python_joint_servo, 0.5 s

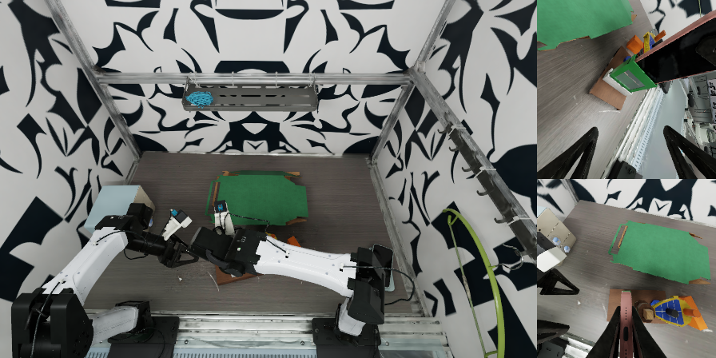R joints 73 96 88 -53 37 48, 213 52 239, 68 20 -71, 28 -96 -1, 12. L joints -1 70 47 -65 52 34, 185 171 162, 1 -79 -61, -58 -51 64, 90. Camera -114 -63 914, 62 0 -78, 1 -100 1
right.servo_j([1.276, 1.681, 1.540, -0.922, 0.642, 0.832])
right.gripper.move(0.012)
left.servo_j([-0.019, 1.222, 0.820, -1.138, 0.907, 0.598])
left.gripper.move(0.090)

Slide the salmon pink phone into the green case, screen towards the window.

right.servo_j([1.275, 1.670, 1.353, -0.734, 0.635, 0.818])
right.gripper.move(0.000)
left.gripper.move(0.091)
